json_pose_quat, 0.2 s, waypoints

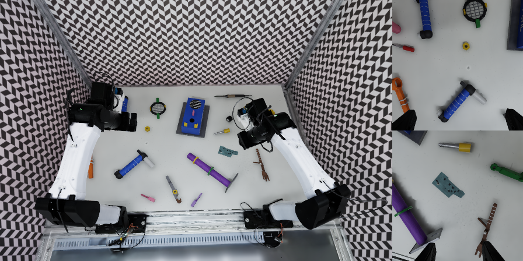R 277 -212 201, 26 8 -96, 37 -93 2, 50. L 330 275 268, 44 -3 -90, -9 -100 -1, 94. Camera -92 19 943, 49 -3 -87, -3 -100 2
{"right": {"position": [0.277, -0.212, 0.201], "rotation": [0.015, -0.973, -0.187, -0.136], "gripper": 0.050}, "left": {"position": [0.330, 0.275, 0.268], "rotation": [0.007, 0.973, -0.044, 0.227], "gripper": 0.094}}

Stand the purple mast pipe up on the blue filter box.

{"right": {"position": [0.218, -0.170, 0.131], "rotation": [-0.005, -0.947, -0.317, -0.056], "gripper": 0.049}, "left": {"rotation": [0.010, 0.973, -0.043, 0.227]}}
